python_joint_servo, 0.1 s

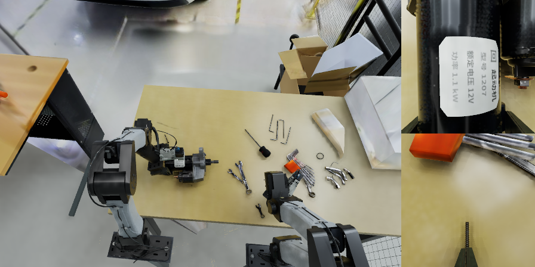R joints 10 70 14 -7 27 43, 230 -268 14, 48 -38 -79, -63 -78 -1, 3. L joints 6 104 58 -44 28 91, 304 180 30, 5 -47 -88, -100 -9 0, 73. Camera -109 30 918, 54 3 -84, 8 -100 1
right.servo_j([0.175, 1.217, 0.246, -0.119, 0.474, 0.747])
right.gripper.move(0.003)
left.servo_j([0.105, 1.823, 1.013, -0.763, 0.497, 1.584])
left.gripper.move(0.073)

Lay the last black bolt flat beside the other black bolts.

right.servo_j([0.162, 1.150, 0.337, -0.300, 0.438, 0.729])
right.gripper.move(0.000)
left.servo_j([0.102, 1.835, 1.001, -0.746, 0.495, 1.581])
left.gripper.move(0.032)
